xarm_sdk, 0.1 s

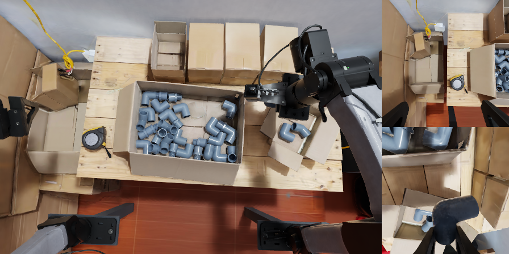R 355 -232 145, 14 2 -99, 99 -8 14, 26. L 280 352 301, 50 0 -86, 0 -100 0, 92. Camera 154 -2 753, 21 0 -98, 3 -100 0
right.set_servo_cartesian([355.1, -231.6, 145.4, 172.2, -1.7, 85.4])
right.set_gripper_position(236)
left.set_servo_cartesian([279.7, 351.5, 301.3, -179.8, -30.2, -0.3])
left.set_gripper_position(850)

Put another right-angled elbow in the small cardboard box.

right.set_servo_cartesian([339.3, -266.2, 160.4, 175.7, -2.5, 82.1])
right.set_gripper_position(174)
left.set_servo_cartesian([279.6, 351.5, 301.5, -179.8, -30.2, -0.3])
